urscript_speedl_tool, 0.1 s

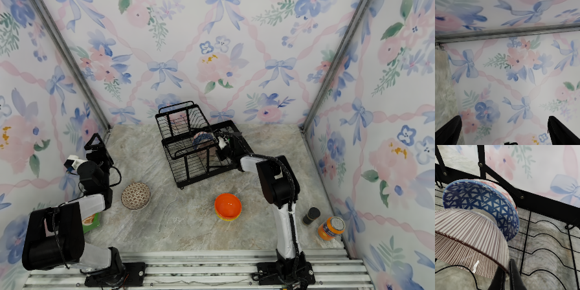R 13 816 673, -52 48 71, 75 -13 64, 5. L -458 647 535, -31 -9 95, 12 -99 -6, 93. Camera 895, 1 77 64, 100 -2 0

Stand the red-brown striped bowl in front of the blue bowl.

speedl(in_tool([0.001, -0.004, 0.000, 0.02, 0.01, -0.03]), a=5) # right
rq_move(255) # right
speedl(in_tool([0.000, 0.000, 0.000, 0.00, 0.00, 0.00]), a=5) # left
rq_move(0) # left
